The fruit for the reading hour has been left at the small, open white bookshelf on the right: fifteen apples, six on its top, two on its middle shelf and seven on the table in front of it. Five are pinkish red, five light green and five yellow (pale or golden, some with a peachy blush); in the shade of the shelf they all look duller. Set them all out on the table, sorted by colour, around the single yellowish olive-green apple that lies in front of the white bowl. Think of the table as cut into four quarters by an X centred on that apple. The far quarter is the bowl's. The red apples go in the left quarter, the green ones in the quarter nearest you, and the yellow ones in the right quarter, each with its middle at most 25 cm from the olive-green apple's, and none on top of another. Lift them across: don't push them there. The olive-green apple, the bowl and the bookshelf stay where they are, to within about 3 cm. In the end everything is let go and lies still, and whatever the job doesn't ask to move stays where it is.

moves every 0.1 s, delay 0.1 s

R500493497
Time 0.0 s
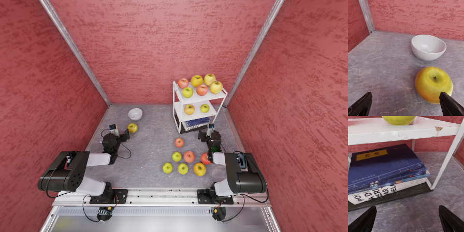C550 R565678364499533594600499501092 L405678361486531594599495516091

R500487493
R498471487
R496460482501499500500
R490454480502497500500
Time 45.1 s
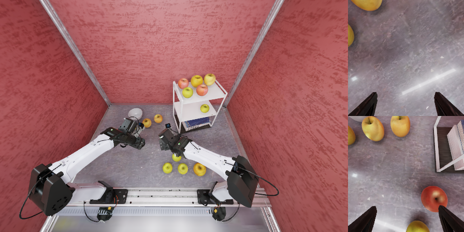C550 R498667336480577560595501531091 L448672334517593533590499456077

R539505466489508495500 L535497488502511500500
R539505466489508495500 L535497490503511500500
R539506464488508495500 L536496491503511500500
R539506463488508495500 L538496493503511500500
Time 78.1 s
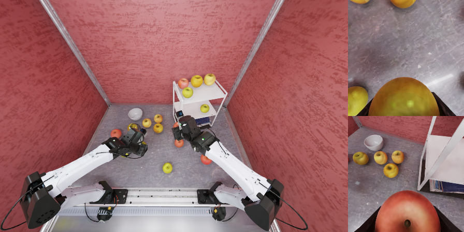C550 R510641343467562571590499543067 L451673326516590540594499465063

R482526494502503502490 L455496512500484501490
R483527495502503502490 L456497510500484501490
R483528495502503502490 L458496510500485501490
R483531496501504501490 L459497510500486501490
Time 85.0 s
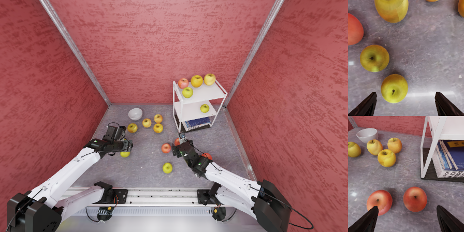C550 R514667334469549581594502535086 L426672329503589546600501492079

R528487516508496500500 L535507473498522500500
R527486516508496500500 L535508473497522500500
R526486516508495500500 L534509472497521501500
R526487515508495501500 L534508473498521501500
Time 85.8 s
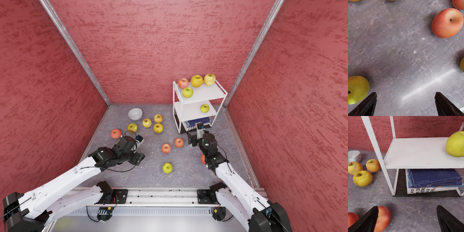C550 R539656348474535590596501527086 L451671314524588541586500449079

R523483517510494501500 L535505477499521500500
R523481518510494501500 L536504479500521500500
R522476520511494501500 L539501480500522499500
R521471522513494500500 L542499481501522498500
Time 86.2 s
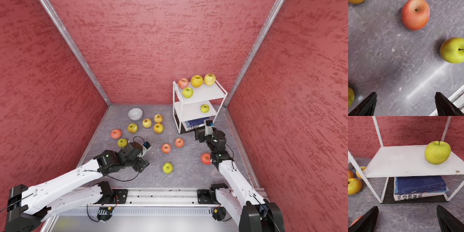C550 R551653354476529593597502524086 L461672306530589535573502432079

R521469524514495500500 L543500482501522497500
R521472526514495500500 L544504483501521497500
R518475526513496500500 L542507485501520497500
R510479519511495499500 L533505490500515497500
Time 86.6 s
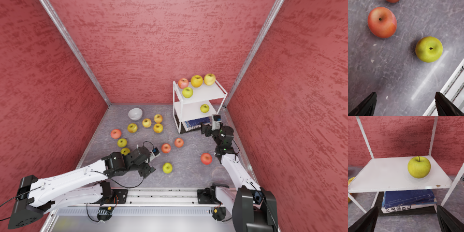C550 R561647362478521595597503522086 L472672300537588529558502418079

R505481518510495499500 L529507494500512497500
R503484518509496499500 L527507496500510496500
R504487520507497499500 L526510496500510497500
R504490517506497499500 L524510496500509497500
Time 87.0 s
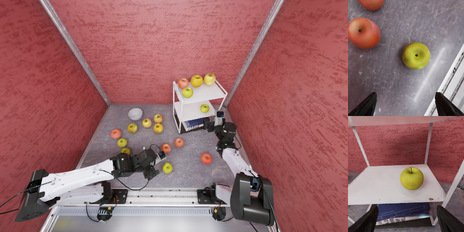C550 R564644368477515596597502523086 L479674298541588525549502413079

R503490512506497499500 L519507497500507497500
R500493510505497499500 L516507498500506497500
R498495509504497499500 L513508499500505498500
R497496510503497500500 L512510499500504499500
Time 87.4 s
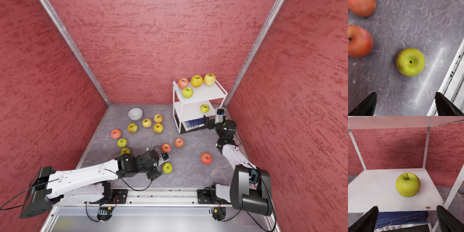C550 R566643372477512597597501523086 L483676297543587524546502411079

R497496510503498500500 L511512499499504499500
R498497510503498500500 L510512499499504499500
R498498509503498500500 L509512499499504499500
R497498507502498500500 L507511498499504500500
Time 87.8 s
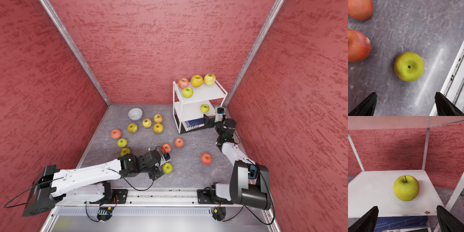C550 R566643375477511597597500523086 L486677298544587524545502411079

R497497504502498500500 L505511497499504500500
R496496502502498500500 L503510497499503500500
R496497502502498500500 L503509497499503500500
R496498502502498500500 L502510497498503501500
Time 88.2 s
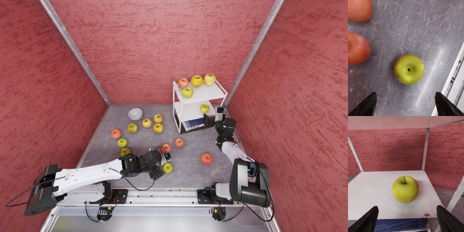C550 R566643376477511597597500523086 L487677298545586524544502410079

R496498502502497500500 L501511496498503501500
R496498502502497500500 L501510496498503501500
R496499502 L501510496498503501500
R496498502 L501510496498503501500
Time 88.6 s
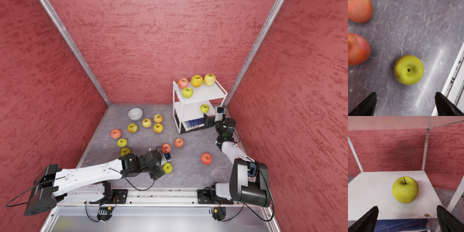C550 R566643376477510597597500523086 L487677298545586524544502410079

R496498501 L501510496498503501500
R496498501 L501510496498503501500
R496498501 L501510497498503501500
R496498501 L500507498
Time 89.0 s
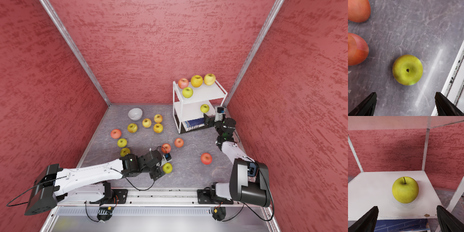C550 R566643376477510597597500523086 L487679298545586523543501410079

R496498501 L501503499
R496499501
R497500501
R498500501
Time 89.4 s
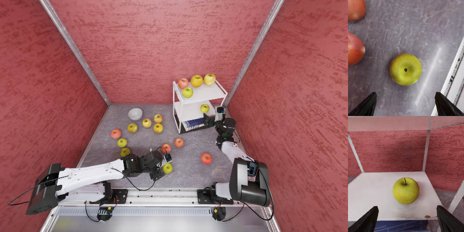C550 R566643376476509597597500524086 L487680297545587521542500409079

hold
hold
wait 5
R497503508 L504508502501500500509
R494505517 L508517505501500500509
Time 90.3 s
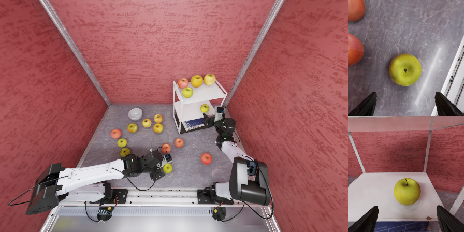C550 R565642377475509596597500525086 L488680297545587521541500409081

R491508529 L514528507501500501505
R491510536 L518533510
R493508536501503499500 L521529511
R495506532501504499500 L521524511502499496500
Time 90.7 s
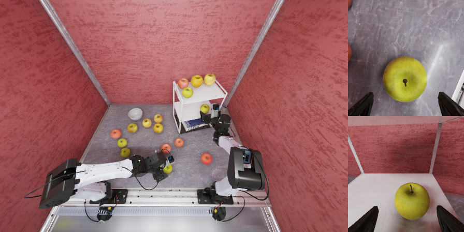C550 R561646386471510595596501529086 L490691298542589519541500409088

R498503524501504500500 L519515510503499495500
R501501518501504500500 L516510509503499496500
R504501510501504500460 L511503507502499496460
R504501505501504500460 L507499506502499497460
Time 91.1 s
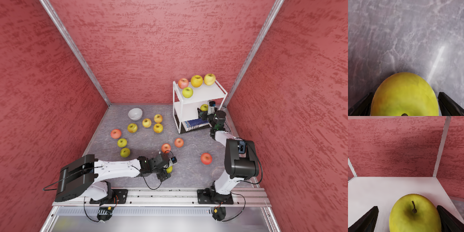C550 R559647394473510596596500527076 L494698300543588520541500409079

R503502501500502500460 L505497504502499498460
R502502501500502500460 L504497503502499499460
R502502501500502499460 L504497503501499499460
R502502501500502499460 L503497504501499498460
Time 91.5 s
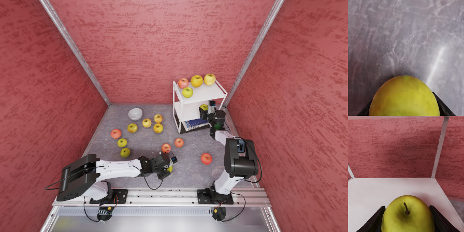C550 R559647395473509596596500527063 L495698300544588520541500409062

R506495493 L503485503
R509488486 L504472503
R512485474 L502462502
R513482463 L502453503502499498490
R514480457 L501445502502499497490
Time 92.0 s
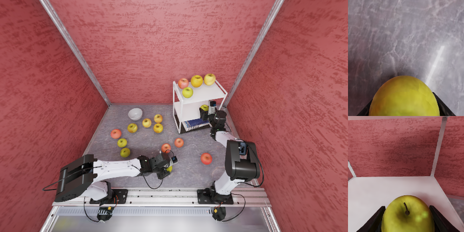C550 R560646391474511596597501526063 L495695300543588519541500409062

R512481460 L498447501
R508487469 L496457500
R506492473 L495465500
R506495476 L495471500
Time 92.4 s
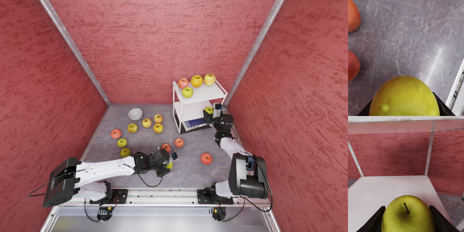C550 R564641381475509596597501525063 L495682300544587520541500409062

R506496476 L497471500
R506493478 L499470501502499498490
R504494482 L501472502503499497490
R504495485 L501474503503499496490
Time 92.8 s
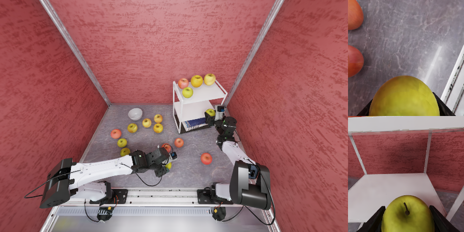C550 R565640375475510596597501525063 L493679300542589519541500409062

R504497486 L501476502502499496490
R505497485 L502476502502499496490
R505496484 L503474503503499496490
R504495484 L504473504503499495490
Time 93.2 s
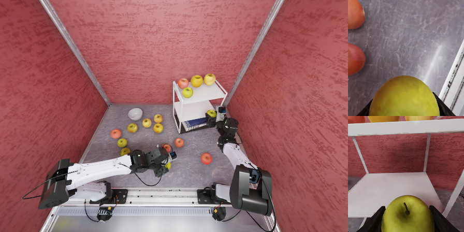C550 R566639373475510596597502525063 L493677299541589519541500409062

R503496487 L503475504503499495490
R502497491 L503477503503499495490
R502499493 L503479503503499495490
R503499494 L504480503503499495490
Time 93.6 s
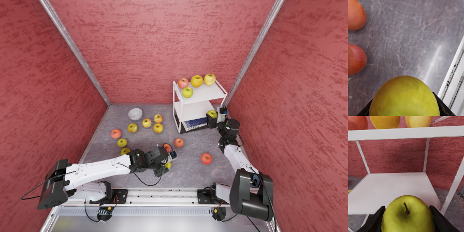C550 R566638371474510596597502526063 L492676299541589519541500409062

R503498494 L504480504503499495490
R503498494 L504480504503499496490
R503498494 L504480504503499495490
R503498494 L504480503503499495490
R503498494 L504480504503499495490
